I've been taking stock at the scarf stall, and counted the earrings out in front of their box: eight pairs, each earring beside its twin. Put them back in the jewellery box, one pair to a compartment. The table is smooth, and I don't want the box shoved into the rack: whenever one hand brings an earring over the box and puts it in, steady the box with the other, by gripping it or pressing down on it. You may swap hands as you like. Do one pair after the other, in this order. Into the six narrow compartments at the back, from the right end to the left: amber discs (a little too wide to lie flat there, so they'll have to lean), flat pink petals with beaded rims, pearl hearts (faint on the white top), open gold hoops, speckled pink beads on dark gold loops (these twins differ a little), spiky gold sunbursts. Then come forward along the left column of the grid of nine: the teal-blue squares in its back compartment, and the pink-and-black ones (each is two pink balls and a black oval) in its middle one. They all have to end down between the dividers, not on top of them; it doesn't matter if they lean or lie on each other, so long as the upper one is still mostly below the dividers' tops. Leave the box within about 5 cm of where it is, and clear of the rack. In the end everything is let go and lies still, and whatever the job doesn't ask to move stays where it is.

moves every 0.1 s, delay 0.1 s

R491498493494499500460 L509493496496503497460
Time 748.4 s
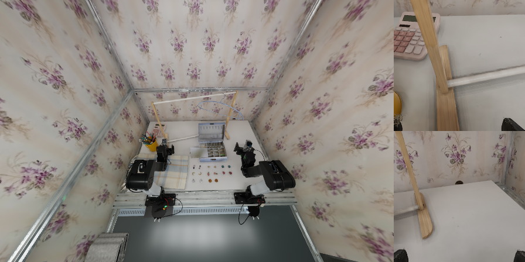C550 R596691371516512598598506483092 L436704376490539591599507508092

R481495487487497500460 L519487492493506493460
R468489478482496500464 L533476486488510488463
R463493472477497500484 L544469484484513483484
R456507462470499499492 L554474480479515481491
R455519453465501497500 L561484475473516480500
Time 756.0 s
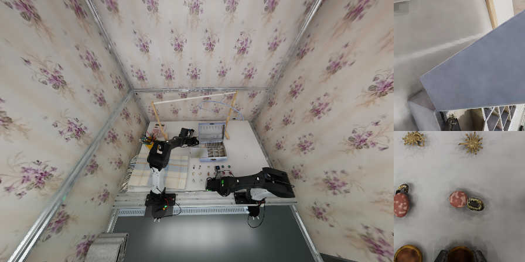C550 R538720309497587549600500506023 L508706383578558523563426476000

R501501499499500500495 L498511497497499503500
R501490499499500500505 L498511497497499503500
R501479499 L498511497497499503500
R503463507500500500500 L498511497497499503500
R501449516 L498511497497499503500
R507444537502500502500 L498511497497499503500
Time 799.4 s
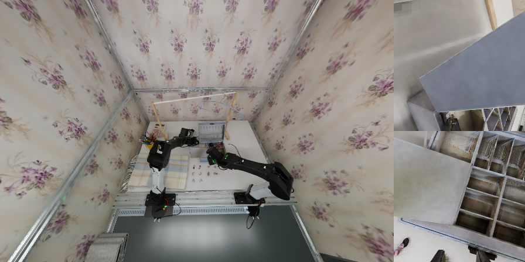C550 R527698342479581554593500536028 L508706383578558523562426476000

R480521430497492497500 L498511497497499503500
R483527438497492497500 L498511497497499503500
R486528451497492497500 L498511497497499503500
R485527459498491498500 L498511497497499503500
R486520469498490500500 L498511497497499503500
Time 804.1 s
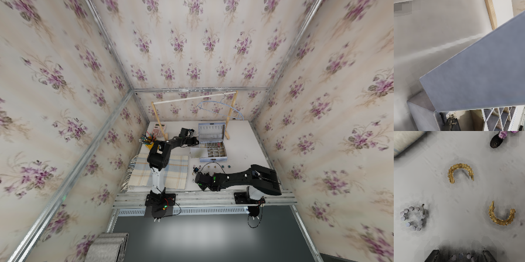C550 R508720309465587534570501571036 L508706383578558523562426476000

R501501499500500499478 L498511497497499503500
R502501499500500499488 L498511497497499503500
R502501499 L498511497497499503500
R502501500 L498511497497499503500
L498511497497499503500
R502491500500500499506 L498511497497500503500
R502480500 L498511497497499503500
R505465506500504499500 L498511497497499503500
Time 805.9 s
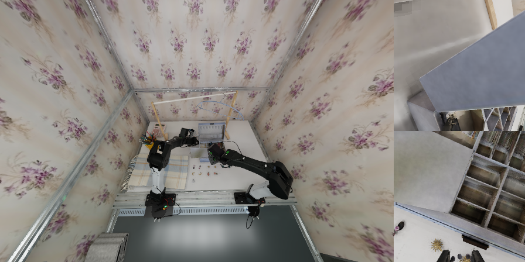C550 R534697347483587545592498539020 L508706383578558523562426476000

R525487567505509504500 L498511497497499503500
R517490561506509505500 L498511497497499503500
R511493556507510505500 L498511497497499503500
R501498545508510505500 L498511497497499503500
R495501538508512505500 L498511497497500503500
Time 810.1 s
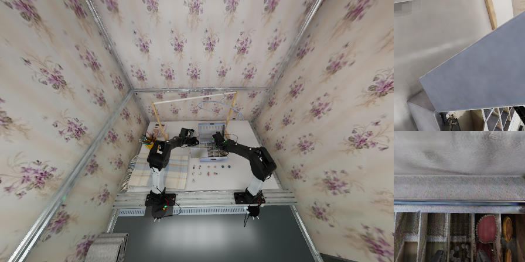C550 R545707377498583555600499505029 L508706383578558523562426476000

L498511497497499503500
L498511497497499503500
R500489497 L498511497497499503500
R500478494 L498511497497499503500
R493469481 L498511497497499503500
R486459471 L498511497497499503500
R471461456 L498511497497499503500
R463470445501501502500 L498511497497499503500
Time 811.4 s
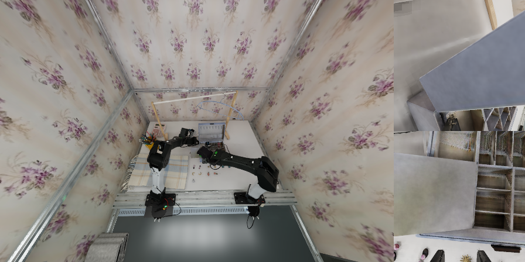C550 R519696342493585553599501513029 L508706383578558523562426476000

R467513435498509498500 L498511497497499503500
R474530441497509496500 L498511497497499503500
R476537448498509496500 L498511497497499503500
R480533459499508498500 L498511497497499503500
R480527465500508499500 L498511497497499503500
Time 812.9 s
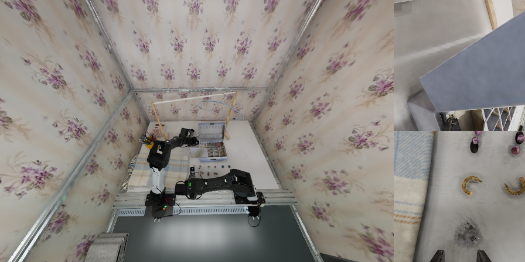C550 R494713304495587549600503505029 L508706383578558523562426476000

R506500500500500496500 L498511497497499503500
R504499500 L498511497497499503500
R502499500 L498511497497499503500
L498511497497499503500
L498511497497499503500
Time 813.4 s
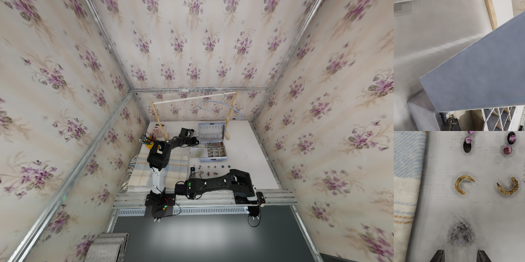C550 R495713304498587549600499505029 L508706383578558523562426476000

L498511497497499503500
L498511497497499503500
L498511497497499503500
R499504505500500501508 L498511497497499503500
R499508510500500501508 L498511497497499503500
R499514510500500501505 L498511497497499503500
R501519509 L498511497497500503500
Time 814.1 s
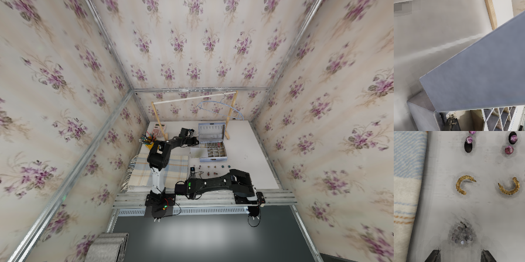C550 R495714304497587549600500505036 L508706383578558523562426476000

R502520507 L498511497497499503500
R502518505 L498511497497499503500
R500514504 L498511497497499503500
R500511504 L498511497497499503500
R501508504 L498511497497499503500
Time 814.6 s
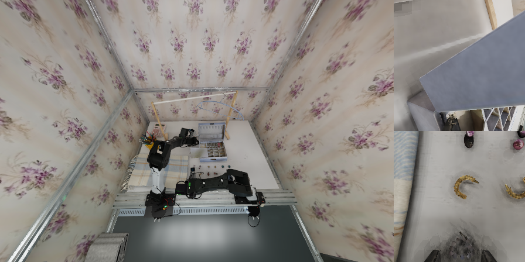C550 R495719306498587549600500505036 L508706383578558523562426476000

R502506504 L498511497497499503500
R503505503 L498511497497499503500
R503505503 L498511497497499503500
R503505503 L498511497497499503500
R503504503 L498511497497499503500
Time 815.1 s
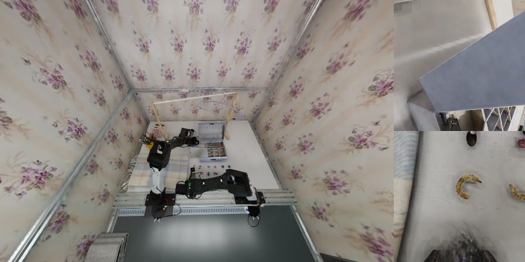C550 R494720306497587549600501505036 L508706383578558523562426476000

R502503502 L498511497497499503500
R503503502 L498511497497499503500
R503503502 L498511497497499503500
R503503501 L498511497497499503500
R503503500499500499478 L498511497497499503500
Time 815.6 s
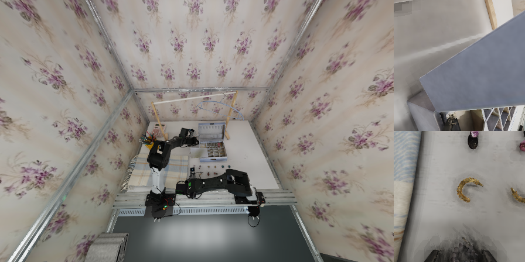C550 R494720306497587549600501506036 L508706383578558523562426476000

R503503500498500499478 L498511497497499503500
R503503499498500499488 L498511497497499503500
R503503498498500499495 L498511497497499503500
R503503498498500499495 L498511497497499503500
R503503498498500499495 L498511497497499503500
R503493498498500499505 L498511497497499503500
R503483498 L498511497497500503500
R507467503 L498511497497499503500
R510452509500500499500 L498511497497499503500
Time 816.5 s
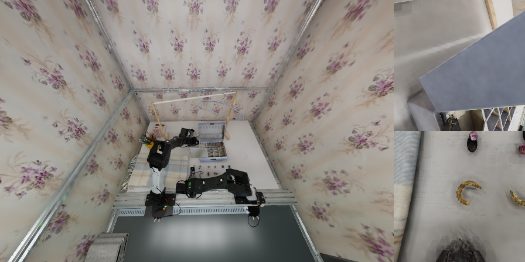C550 R495720307498587549600500506020 L508706383578558523562426476000

R517438524 L498511497497499503500
R522431537503499504500 L498511497497499503500
R532432549504499503500 L498511497497499503500
R539439553505498501500 L498511497497499503500
R544456556505496499500 L498511497497499503500
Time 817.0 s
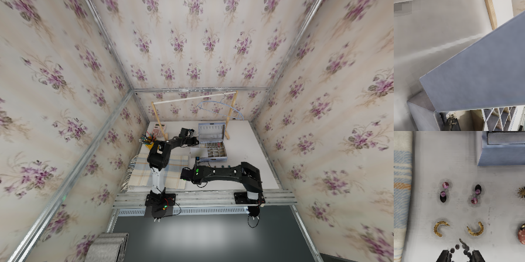C550 R503704319498587549600501502020 L508706383578558523562426476000

R545468558505495499500 L498511497497499503500
R545480562505494499500 L498511497497499503500
R538484564506493502500 L498511497497500503500
R533486565507492504500 L498511497497499503500
R530486567508492505500 L498511497497499503500
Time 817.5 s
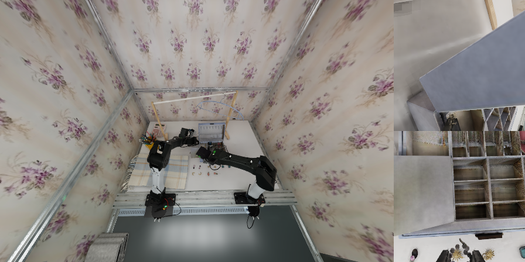C550 R529697346505586551600495498021 L508706383578558523562426476000

R526483566509491506500 L498511497497499503500
R523482565509491506500 L498511497497499503500
R514486558510491506500 L498511497497499503500
R506492553510491505500 L498511497497500503500
R494501542509492504500 L498511497497499503500
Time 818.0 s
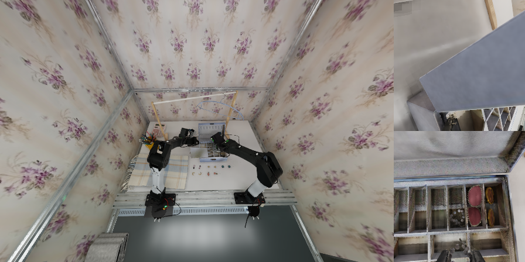C550 R547698370504584554600496499021 L508706383578558523562426476000

R488505535509493504500 L498511497497499503500
R484499525509494504500 L498511497497499503500
R486493520510496505500 L498511497497499503500
R487488515509497505500 L498511497497499503500
R489487513508498505500 L498511497497499503500
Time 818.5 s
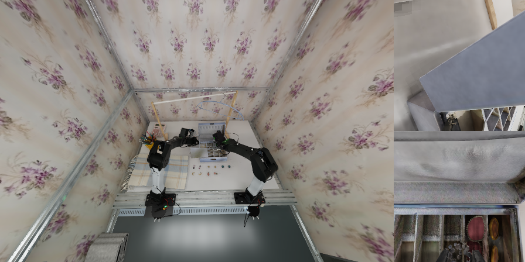C550 R547703378500582557600496504021 L508706383578558523562426476000

R490487511507498504500 L498511497497499503500
R491487509506499504500 L498511497497499503500
R491488508505499503500 L498511497497499503500
R491487508505499503500 L498511497497499503500
R491488507505499503500 L498511497497499503500
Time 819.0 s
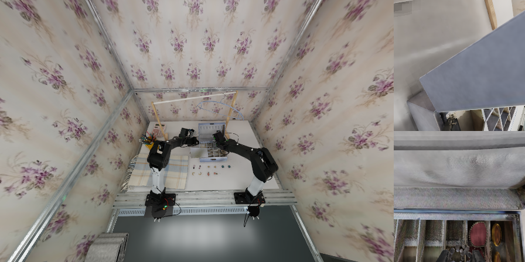C550 R547703379499581559600497505021 L508706383578558523562426476000

R492489506504499503500 L498511497497499503500
R494490505503499502500 L498511497497499503500
R496492504 L498511497497499503500
R497493503 L498511497497499503500
R498495502 L498511497497499503500
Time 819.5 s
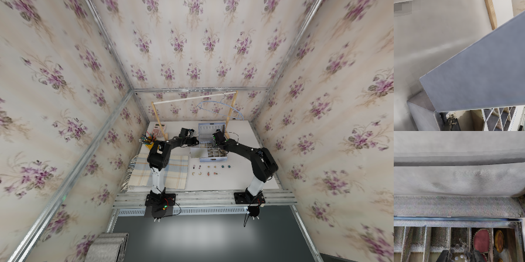C550 R545701381497579562600499505021 L508706383578558523562426476000

R500497500 L498511497497499503500
L498511497497499503500
L498511497497499503500
L498511497497499503500
R500505499 L498511497497499503500
R501510500 L498511497497499503500
R501515500 L498511497497499503500
R501520499 L498511497497499503500
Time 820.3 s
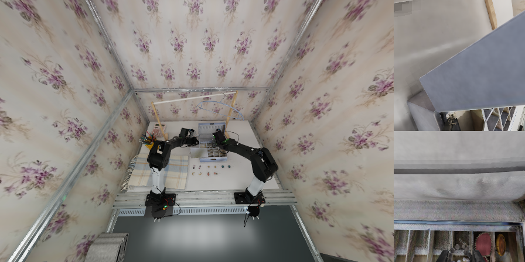C550 R545700382496577563600500506021 L508706383578558523562426476000

R502523496 L498511497497499503500
R503524496 L498511497497499503500
R503522496497500498500 L498511497497499503500
R503520496497500498500 L498511497497499503500
R503518496497500498500 L498511497497499503500
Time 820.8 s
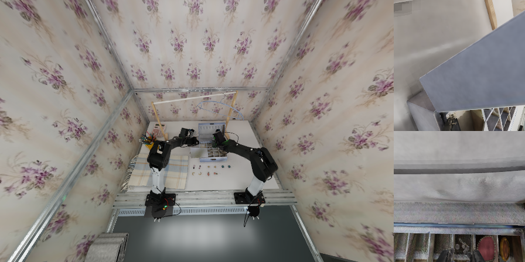C550 R544702382495576564600501506021 L508706383578558523562426476000

R503518496497501498500 L498511497497499503500
R503518495497501498500 L498511497497499503500
R504519495496501498500 L498511497497499503500
R504516495497501498500 L498511497497499503500
R502509497 L498511497497499503500
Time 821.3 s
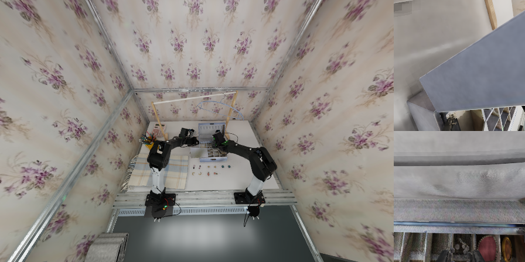C550 R545705382496577563600500506021 L508706383578558523562426476000

R501502499 L498511497497499503500
L498511497497499503500
L498511497497499503500
L498511497497499503500
L498511497497500503500
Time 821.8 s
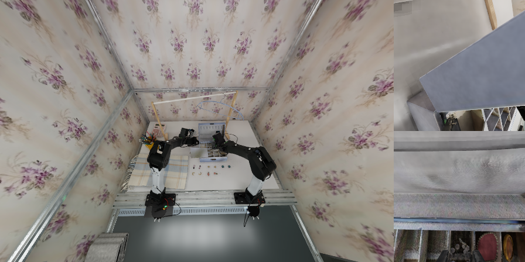C550 R545706381497578562600500506021 L508706383578558523562426476000

R501500500500500500514 L498511497497499503500
R500500500500500500508 L498511497497499503500
L498511497497499503500
L498511497497499503500
L498511497497499503500
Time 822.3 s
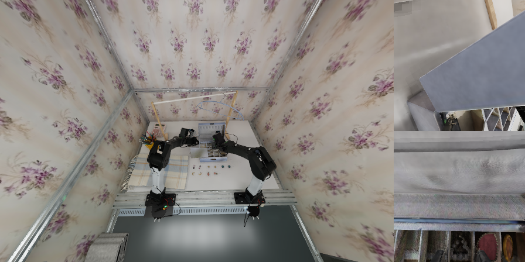C550 R545706381497578563600500506029 L508706383578558523562426476000

L498511497497499503500
L498511497497499503500
R500490496 L498511497497499503500
R501479493 L498511497497499503500
R495470479 L498511497497499503500
R488460468500499500500 L498511497497499503500
R475463452500495501500 L498511497497499503500
R468474439498492500500 L498511497497500503500
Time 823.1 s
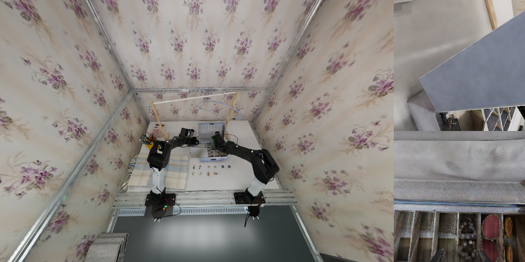C550 R543703377497579562600499507029 L508706383578558523562426476000

R465486429495491499500 L498511497497499503500
R467496421493492497500 L498511497497499503500
R468498420493493496500 L498511497497499503500
R470497421494494496500 L498511497497499503500
R475509430495494497500 L498511497497499503500
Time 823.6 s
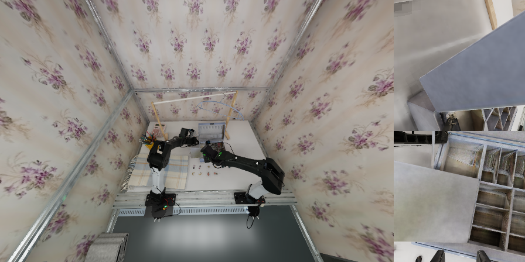C550 R521696345485581556596500527029 L508706383578558523562426476000

R478518440496495498500 L498511497497499503500
R484528457496495498500 L498511497497499503500
R490540467496494497500 L498511497497499503500
R493539478496493497500 L498511497497499503500
R491530483496491499500 L498511497497499503500
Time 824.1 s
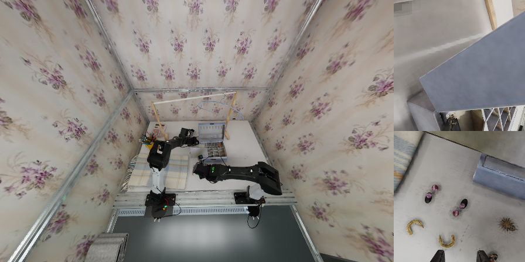C550 R512707323481585549592498539029 L508706383578558523562426476000

R489516488495489501500 L498511497497499503500
R490508492495487501500 L498511497497499503500
R493504494496489500500 L498511497497499503500
R496503496497492499500 L498511497497500503500
R499502497498495499500 L498511497497500503500
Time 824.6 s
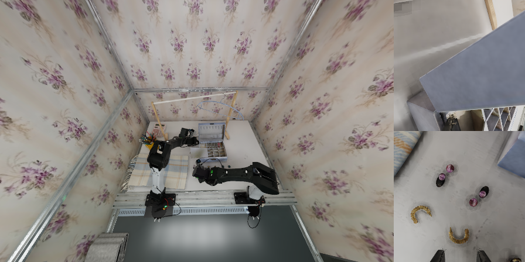C550 R509713319476587544588500548029 L508706383578558523562426476000

R501502498498496499500 L498511497497499503500
R502502498498497498500 L498511497497499503500
R502502498498498498500 L498511497497499503500
R502501499 L498511497497499503500
R502500500 L498511497497499503500
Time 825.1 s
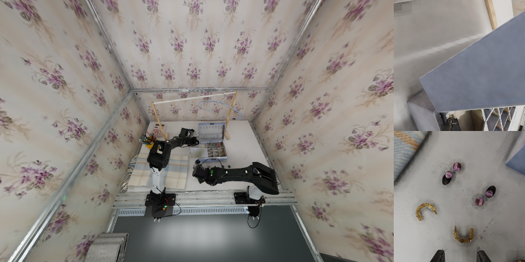C550 R508713318475587542586500551029 L508706383578558523562426476000

R502500500 L498511497497499503500
L498511497497499503500
L498511497497499503500
L498511497497499503500
R499498501 L498511497497499503500
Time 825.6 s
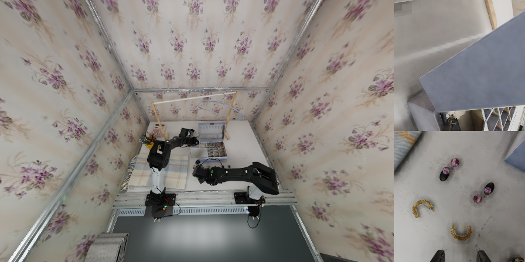C550 R509713318476588541586499551029 L508706383578558523562426476000

R498498501 L498511497497499503500
R498498501 L498511497497499503500
R498499501 L498511497497499503500
L498511497497499503500
L498511497497499503500
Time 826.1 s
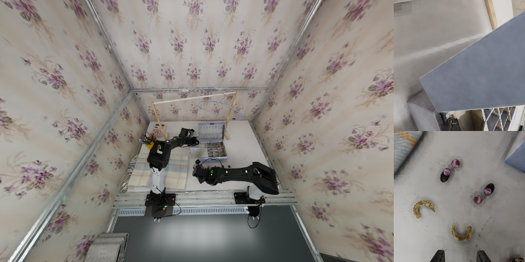C550 R509713318476588541586500551029 L508706383578558523562426476000

L498511497497499503500
R497504505500500501509 L498511497497499503500
R495508510500500501509 L498511497497499503500
R493512512501500501505 L498511497497499503500
R491513511 L498511497497499503500
R490511506501498502500 L498511497497499503500
R492510504501498503500 L498511497497499503500
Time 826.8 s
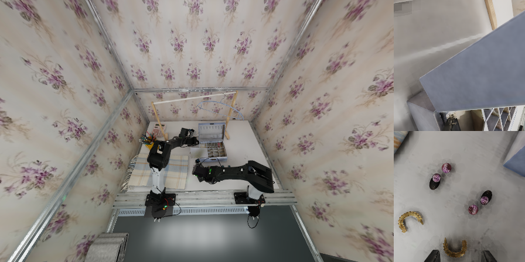C550 R509718322478588541587498550037 L508706383578558523562426476000

R493508502501498503500 L498511497497499503500
R496507500 L498511497497499503500
R499507499 L498511497497499503500
R502507498 L498511497497499503500
R503506498 L498511497497499503500
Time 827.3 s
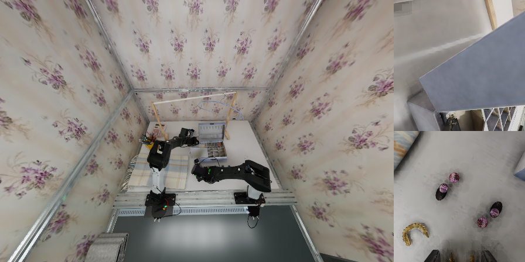C550 R506719323475587542586500551037 L508706383578558523562426476000

R503506498 L498511497497499503500
R504506497 L498511497497499503500
R504506498 L498511497497499503500
R503506498 L498511497497499503500
R501503499 L498511497497499503500
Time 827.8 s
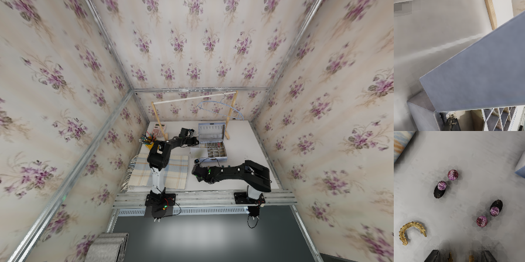C550 R507720323475587542586500551037 L508706383578558523562426476000

L498511497497499503500
L498511497497499503500
L498511497497499503500
R501501499 L498511497497499503500
R502501499 L498511497497499503500
R502501499 L498511497497499503500
R502501499 L498511497497499503500
R502501499 L498511497497499503500
R501501499 L498511497497499503500
R501501499 L498511497497499503500
R502501499 L498511497497499503500
R502501499 L498511497497499503500
L498511497497499503500
R501501499 L498511497497499503500
L498511497497499503500
R502501499 L498511497497499503500
R502501500 L498511497497499503500
R502501500499501499479 L498511497497499503500
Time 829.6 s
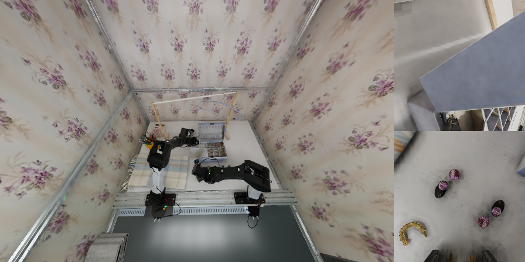C550 R507720323474587542586500552037 L508706383578558523562426476000

R501501499499500499479 L498511497497499503500
R502501499499500499489 L498511497497499503500
R502501499500500499495 L498511497497499503500
R501501499500500499495 L498511497497500503500
R501501499499500499495 L498511497497499503500
R502490500499501499505 L498511497497499503500
R502480500 L498511497497499503500
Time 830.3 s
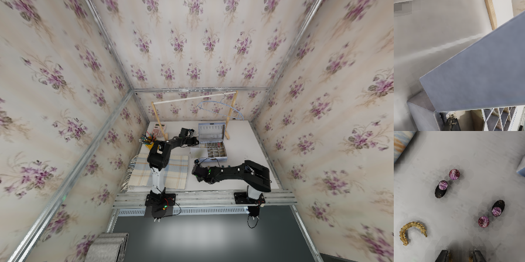C550 R507720322474587542586500552022 L508706383578558523562426476000

R502462503500503500500 L498511497497499503500
R502445508502507502500 L498511497497499503500
R503425522504510506500 L498511497497499503500
R507415535506512508500 L498511497497499503500
R524429554506514506500 L498511497497500503500
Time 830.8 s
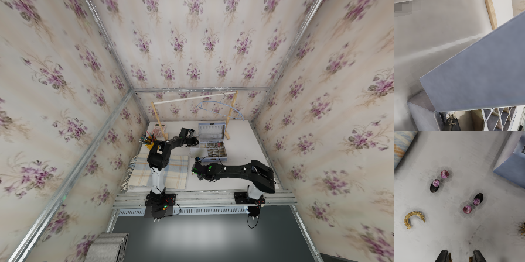C550 R510709324481589540588497548022 L508706383578558523562426476000

R538447565506513504500 L498511497497499503500
R546470571505512502500 L498511497497499503500
R544481573505509503500 L498511497497499503500
R535482570507506505500 L498511497497499503500
R529483570508504506500 L498511497497499503500
